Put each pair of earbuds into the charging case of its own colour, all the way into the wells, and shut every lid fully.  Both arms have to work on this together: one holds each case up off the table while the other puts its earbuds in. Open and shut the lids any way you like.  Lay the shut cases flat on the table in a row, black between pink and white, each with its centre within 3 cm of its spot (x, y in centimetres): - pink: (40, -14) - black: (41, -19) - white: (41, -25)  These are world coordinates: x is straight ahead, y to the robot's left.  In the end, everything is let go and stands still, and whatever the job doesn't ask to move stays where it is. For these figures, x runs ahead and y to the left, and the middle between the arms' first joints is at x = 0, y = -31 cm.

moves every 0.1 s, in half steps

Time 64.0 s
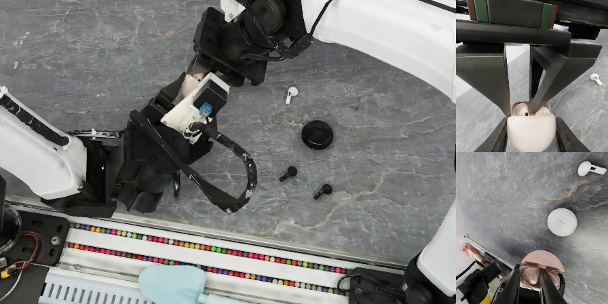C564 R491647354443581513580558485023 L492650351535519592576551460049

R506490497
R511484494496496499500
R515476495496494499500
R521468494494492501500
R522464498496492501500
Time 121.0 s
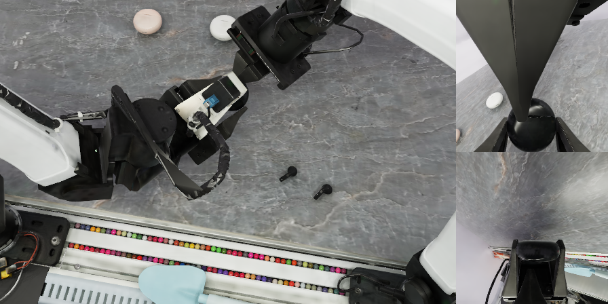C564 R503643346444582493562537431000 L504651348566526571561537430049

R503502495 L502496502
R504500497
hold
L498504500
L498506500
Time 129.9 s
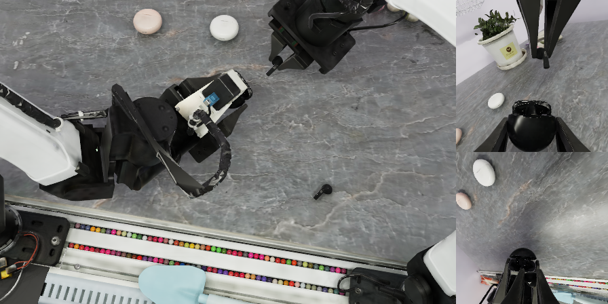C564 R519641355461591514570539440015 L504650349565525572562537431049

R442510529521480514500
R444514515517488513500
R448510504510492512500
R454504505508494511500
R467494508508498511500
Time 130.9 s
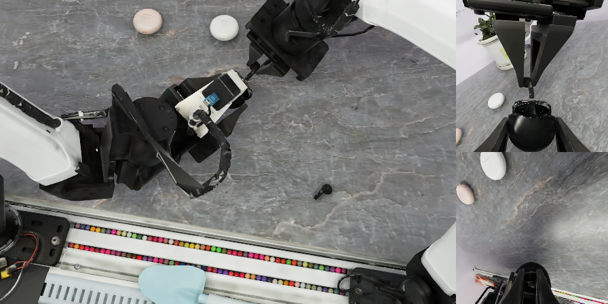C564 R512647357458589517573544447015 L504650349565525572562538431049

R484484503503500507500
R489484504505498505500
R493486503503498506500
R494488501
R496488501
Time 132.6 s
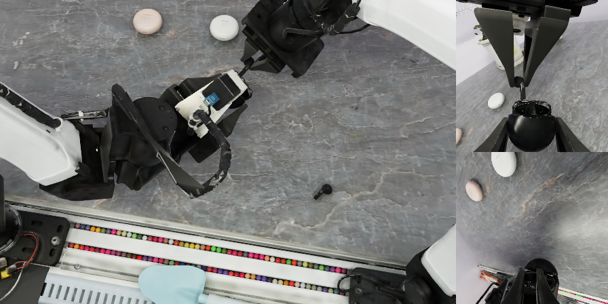C564 R509644357454587519571549449015 L504650349565525572562538431049

R485516495507500513500
R484520489501500508500
R484516493
R484514493
R492516491
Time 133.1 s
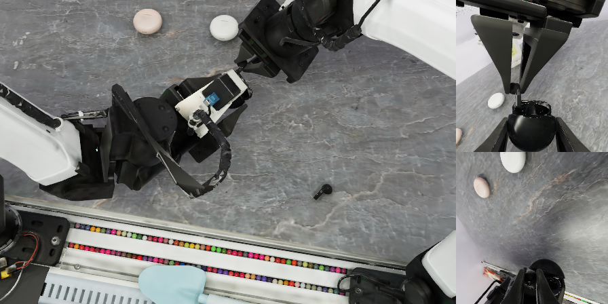C564 R507645357450584522569554452015 L504650349565525572562538431049

R496518491
R498518490
R500518490
R500518490
R500516492
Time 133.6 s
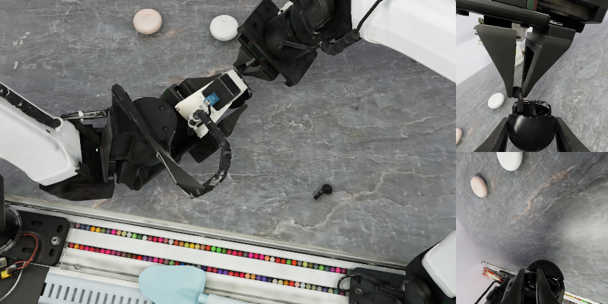C564 R507646356450584521569553451015 L504650349565525572562538431049

R499508496
hold
hold
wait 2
R499502494
R498500488502498498500
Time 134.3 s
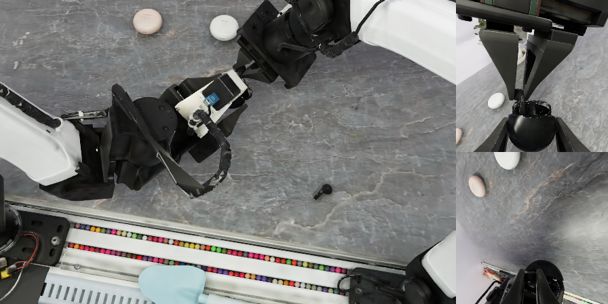C564 R506647356450584520569553450015 L504650349565525572562538431049

R500498488
R504494491
R509490492
R510492490
R507494493
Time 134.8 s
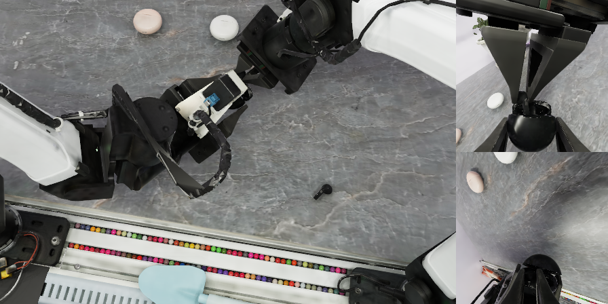C564 R507646354450584520569553451015 L504650348565525572562537431049

R505498495
R501500496
R501500496
R499502496
R497502496
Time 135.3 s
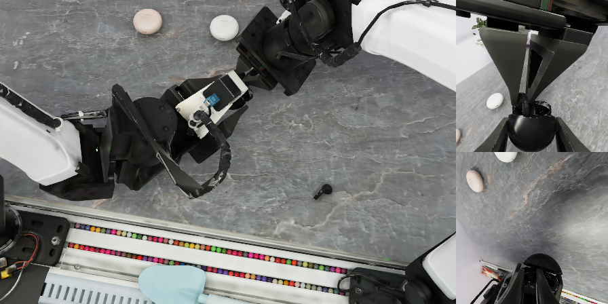C564 R506647353450584520569553451015 L504650348565525571561537430049

R495504497
R493504495
R495502497
hold
hold
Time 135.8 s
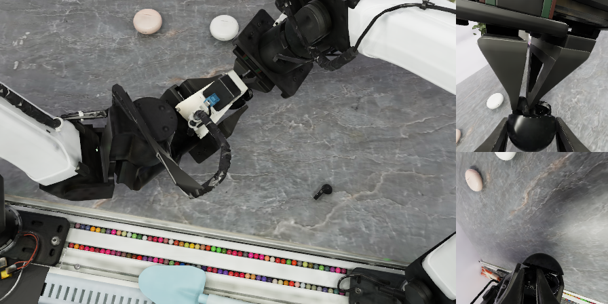C564 R505647353450584521569553451015 L504650348565525571562537431049

hold
R495504497
R491506496
R489508494
R489508494
R495506497498500500514
R497506496498500500509
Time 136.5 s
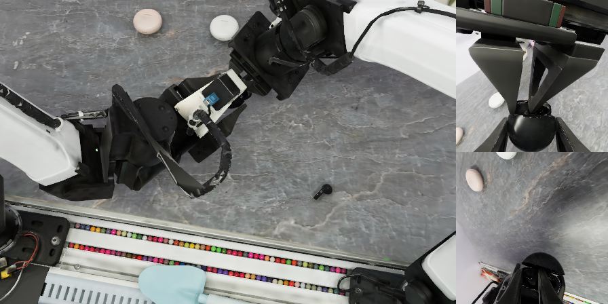C564 R504648352451584522569553451023 L504650349564525572562538432049

R500500492496498503500 L504500497
R504494489494496503500 L504500497
R509486484493494503500 L504498497
R513478481491494504500 L504498499
R516470479489490506500
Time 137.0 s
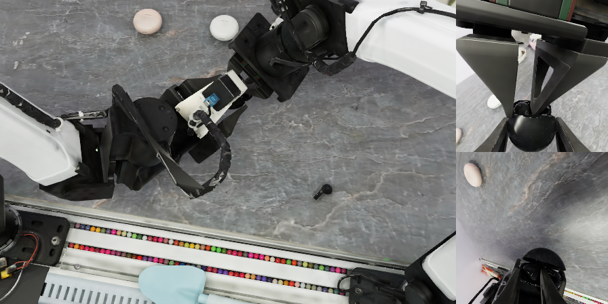C564 R504647351449584520569553451024 L504650349565525572562538431049

R518462478487490507500
R540460472491492504500
R558460465492496501500
R586490437483502487505
R604528413471508475505
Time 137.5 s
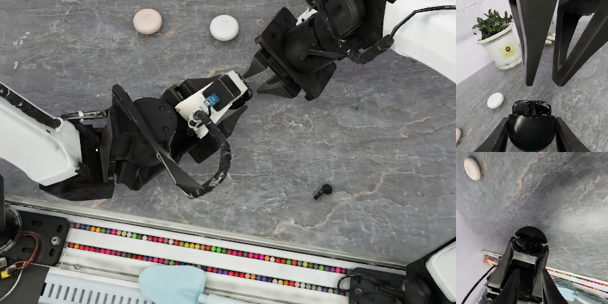C564 R512641345447584514569551449027 L504650348565525572562538431049

R610568394456512461510
R616586391448516453507
R609586398450516450505
R606580405452518452500
R591574420460516461500
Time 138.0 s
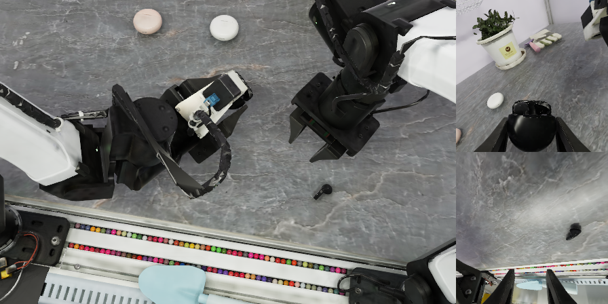C564 R528655328467594494573521435037 L504650348565525572562538431049

R579572432467516465500
R558566452477512476500
R541560470485508483500
R524540489492506489500
R516522497495504493500
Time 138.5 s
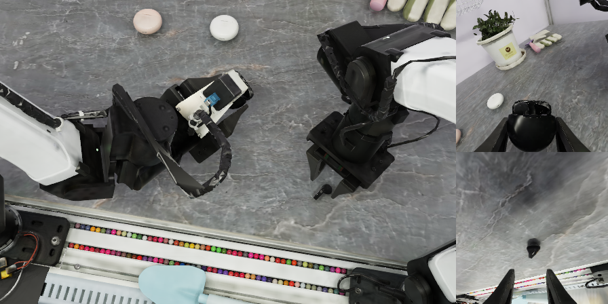C564 R537667319479596483571503429037 L504650349565525572562537431049

R514510499497504493500
R515506495495502493500
R517506493493502493500
R517506491493502493500
R515506491493502493500
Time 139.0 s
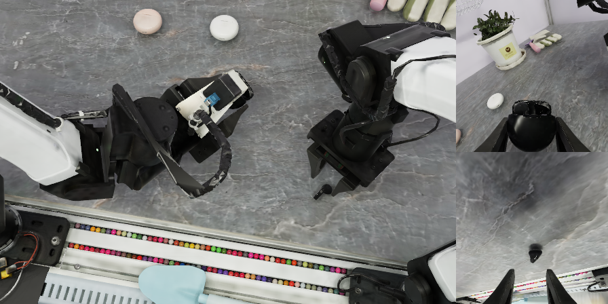C564 R538668320479596484570503429037 L504650349565525572562537431049

R510504490495500495500
R506502491495500497500
R505500493
R503500495
hold
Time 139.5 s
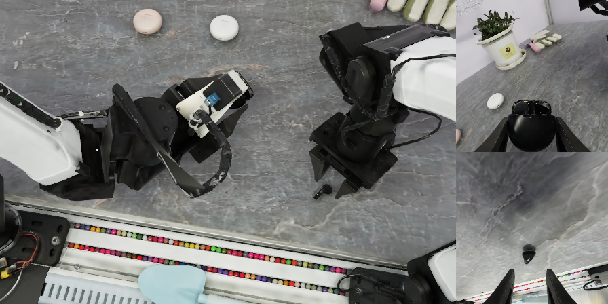C564 R539668319481596481570500428037 L504650349565525572562537431049

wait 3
R501506504
R501514508
R502522510
R501528514
R499526514
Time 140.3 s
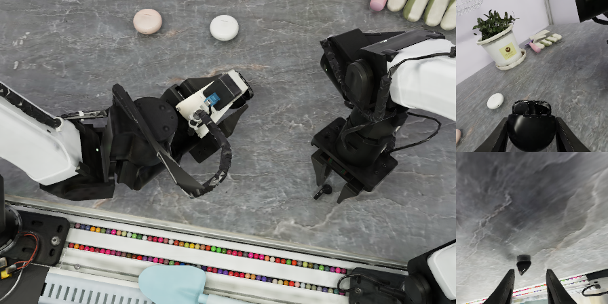C564 R540671318482596479569497428037 L504650349565525572562537431049

R497524517505498503500
R495518515507498503500
R495514515507498503500
R494508513507500503500
R494506511507500503500
R494506511
R494506511
R494506511
R494506511
R494506511
R494506511
R494504511
R494504511
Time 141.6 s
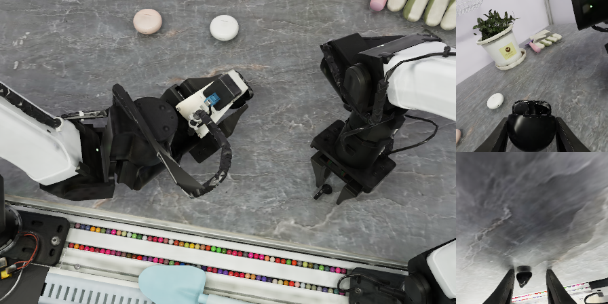C564 R540674319482596479570497428037 L504650349565525572562537431049

R494504511507500503475
R494504511507500503475
R498502509504500501486
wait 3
R499484506502500500507
R498466509
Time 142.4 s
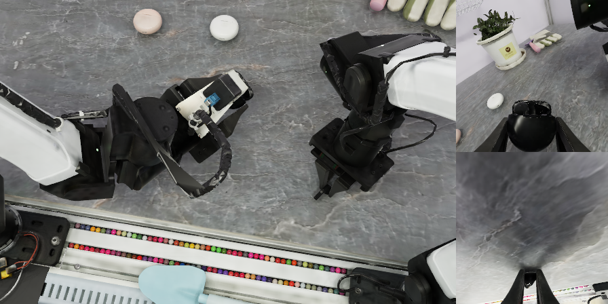C564 R540674320481596480570499428015 L504650349565525572562537431049

R487434529504504501500
R474404548507508505500
R457384575512516512500
R449382585513524514500
R445390586509528517500
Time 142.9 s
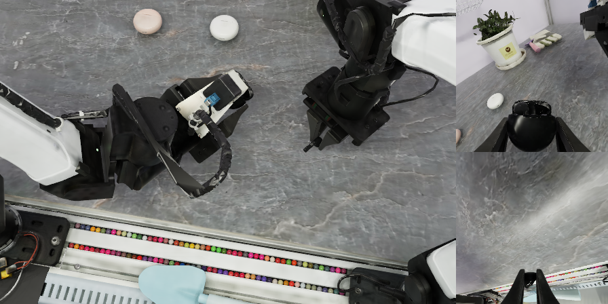C564 R534657334476597493565510425015 L504650349565525572562537431049

R441402586507530517500
R439422577503528516500
R438432571503526516500
R435458553501520514500
R431480535500514512500
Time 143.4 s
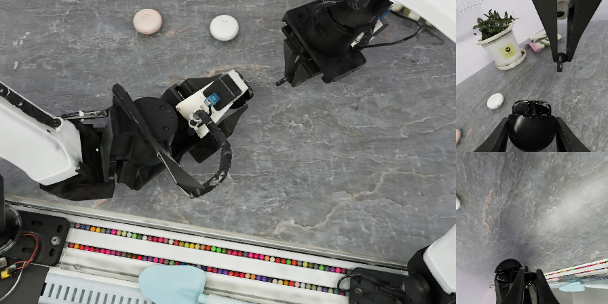C564 R525645350469595503552520417015 L504650349565525572562537431049

R437502514500510508500
R442514505500506508500
R454512505501504508500
R464514503501504506500
R474508503501504506500
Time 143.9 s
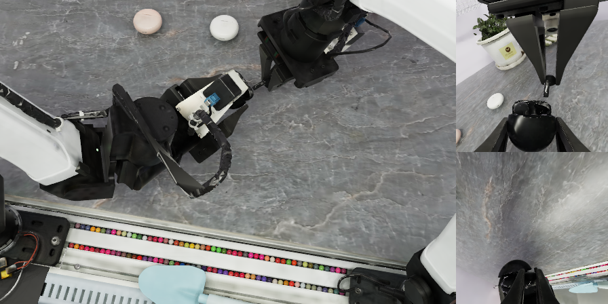C564 R517648350468595503549519415015 L504650349565525572562537431049

R478500504
R482496503
R486494503
R486494501
R487494498
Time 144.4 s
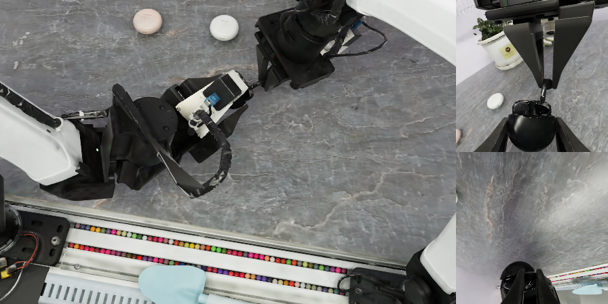C564 R516649351467594504548520415015 L504650349565525572562537431049

R487494498
R492496500
R494496501
R496496503
R496496503
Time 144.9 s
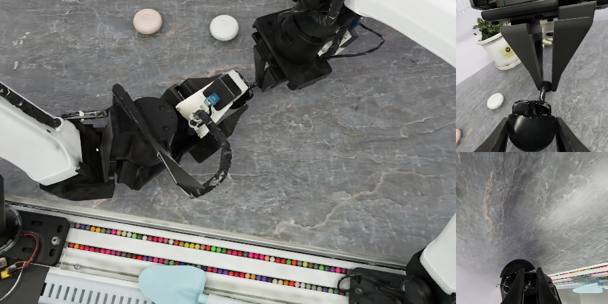C564 R515649350466594504548521415015 L504650349565525572562537431049

R498496502
R499496504
R499496504
R498498502
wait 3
R495504497498500500500
R490510492496502503500
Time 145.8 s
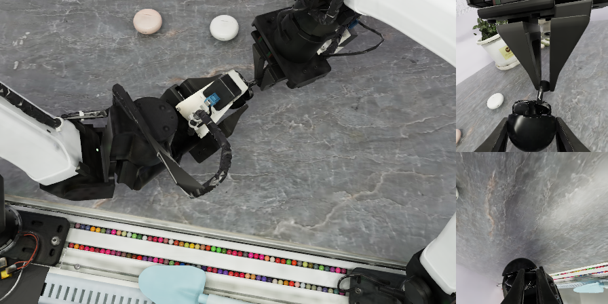C564 R514648351466594504548521415015 L504650349565525572562537431049

R486510490
R486512490
R490514490
R496514491
R500516490
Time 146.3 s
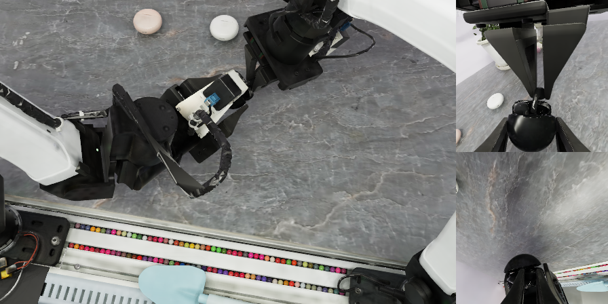C564 R511648350464593504547522415015 L504650349565525572562537431049

R502514491
R504514491
R504514491
R504514491
R502510491
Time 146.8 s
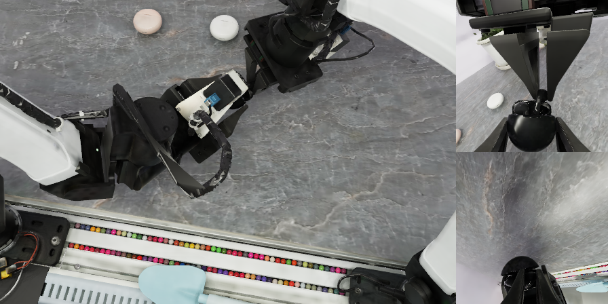C564 R512649350464593504547521414015 L504650349565526572562538431049

R501506496
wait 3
R498498498
R496494499502500498500
R492490500
R492486501
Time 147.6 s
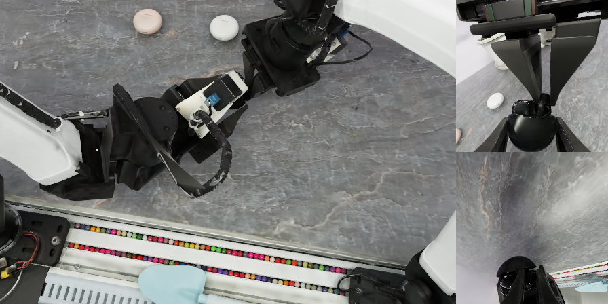C564 R511650349465594503547520414015 L504650349565526572562538431049

R495486505
R493488505
R493490503
R492492501
R492494501
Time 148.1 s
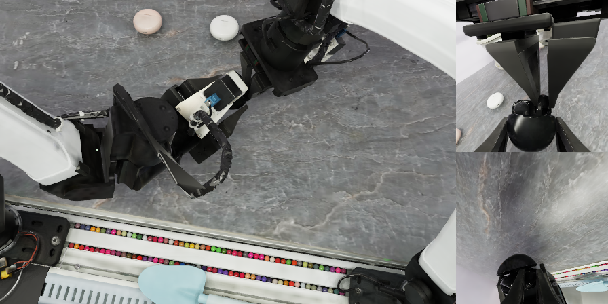C564 R510650348465594503547520414015 L504651348565526572561538431049

R492494501
R492496501
R492498501
R494498501
R496498503
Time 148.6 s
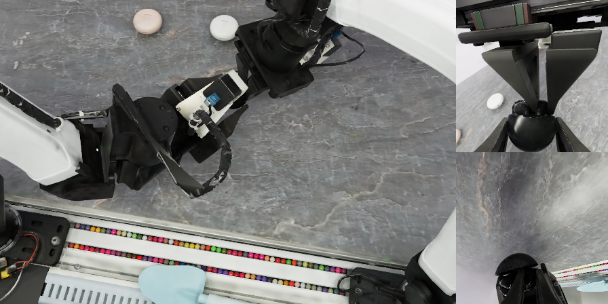C564 R509650348465594503547520414015 L504650348565525572562537431049

R498498502
R498498502
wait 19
R498500498
R495502497
R493504495
R495504497500500500514
R498502498498500500506
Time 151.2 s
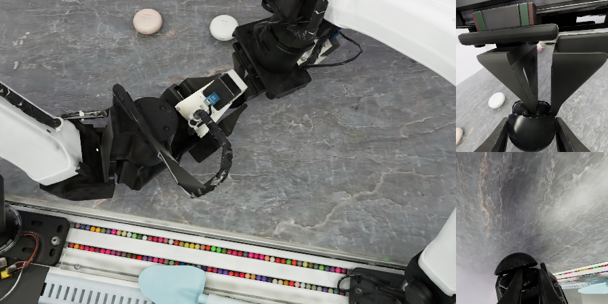C564 R508650348466594504547521414022 L504650349564525573562538432049

R497494496496500503500
R499488494497500505500 L504500497
R499478492495498507500
R500470492494498511500
R504460491492498514500
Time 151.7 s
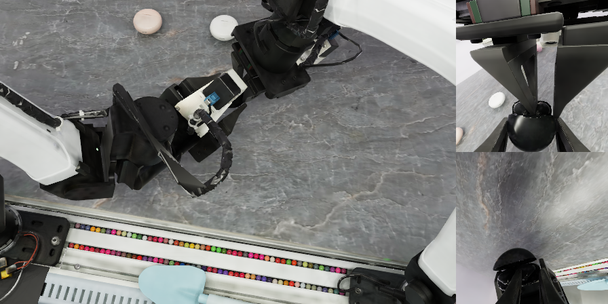C564 R508649347464593502547520414021 L504650349564526572562538431049

R506454491493496516500
R523436494494496513500
R538424495498496509500
R544422496 L488504514
R545432490 L477510527
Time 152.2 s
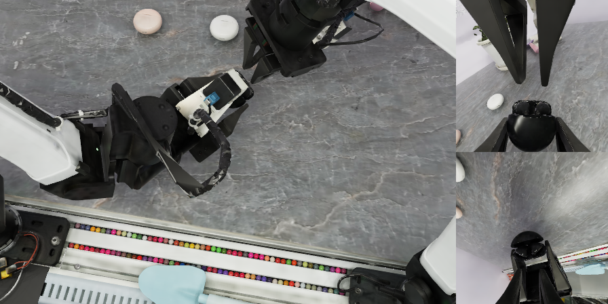C564 R511639349458591501546522414021 L504650349565525572562537431049

R532456484 L466516559492490500490
R523476481494496499500 L457526585482480501490
R515486483 L458528602469470500490
R510486488 L463530607461462497490
R509486492 L466534602453458497490
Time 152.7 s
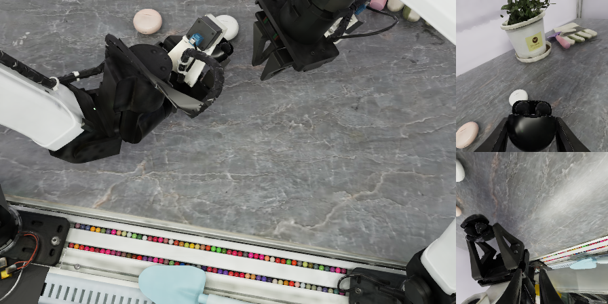C564 R513636348459591499547520414021 L497649370552530580576526441049

R509486494 L462544599445454498490
R507488497 L455560594439450501490
R506490497 L450568591436448504490
R502492498 L447576585438448504490
L444576580440450503490
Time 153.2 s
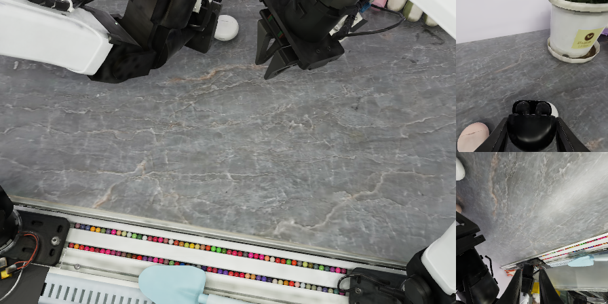C564 R514634347459591498547520414021 L492652393529551581593506463049

L445580565446458504490
L447580553452464505490
L458580524460474505490
L466578504469480506490
L475566484477488506490
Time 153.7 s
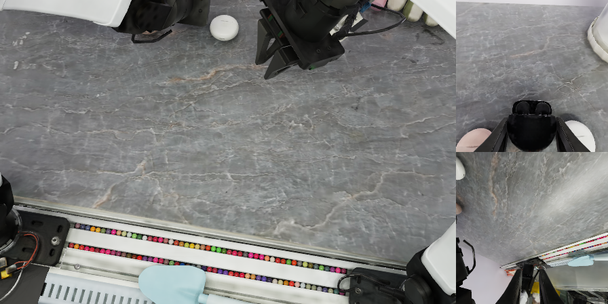C564 R514634347458591498548520414021 L486662404515567573598499480049

L480552479485492505490
L482536479491494504490
L481534475493494505490
L484536470493496505490
L487532472495496505490
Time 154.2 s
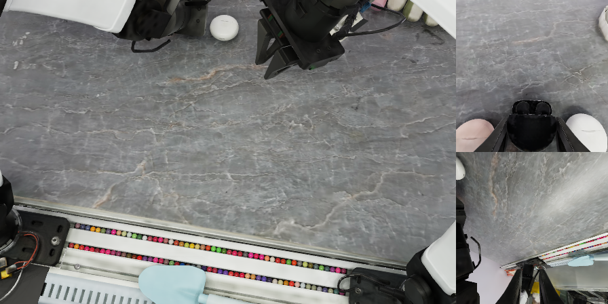C564 R514634347458591498548520414021 L485666402514570570598498483049

L491528473497496505490
L493526475497496505490
L490526479497496507490
L486526482497494507490
L482530481497494507490
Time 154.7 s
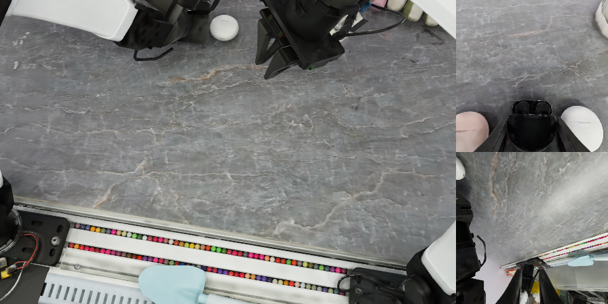C564 R514634347458591498548520414021 L486668400515570570598496482049

L480534481498494509490
L480538481496496509490
L480542479494496511490
L480542479494496511490
L478540480492496512490
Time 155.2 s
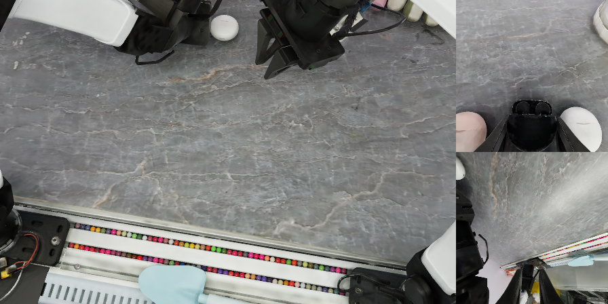C564 R514634347458591498548520414021 L486668400516567572598495483049

L478540478490496512490
L476540480490496512490
L478538480490496512490
L478538480490496512490
L478536480490498512490
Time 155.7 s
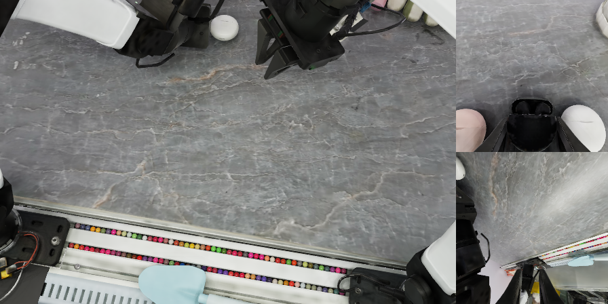C564 R514634347458591498548520414021 L486670399515568572599496483049

L479530484492498512490
L481530483492498510490
L481528485492498510490
L481526485492498510490
L484524489492500510490
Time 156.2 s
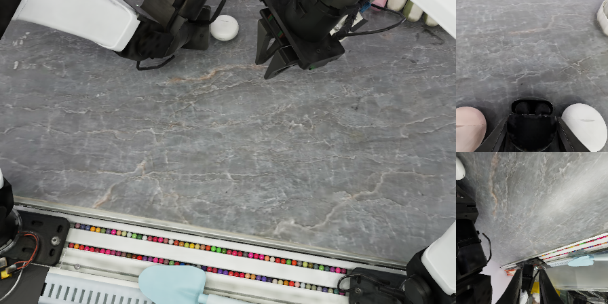C564 R514634347458591498548520414021 L486670399514568572599496484049

L486522488491500508490
L487524484491500508490
L486524482493500507490
L486526480493500507490
L486526480491500508490
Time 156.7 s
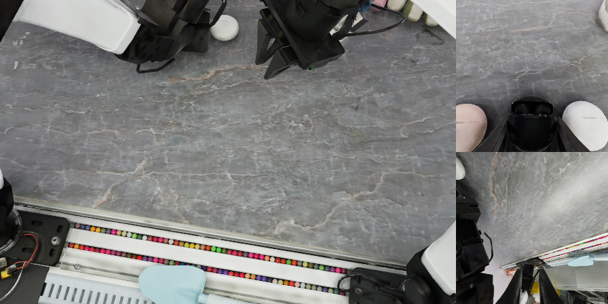C564 R514634347458591498548520414021 L486671398514567573599497484049

L488524482491500506490
L491518485493502505490
L492518487493502505490
L492518487493502505490
L492516489493502505490
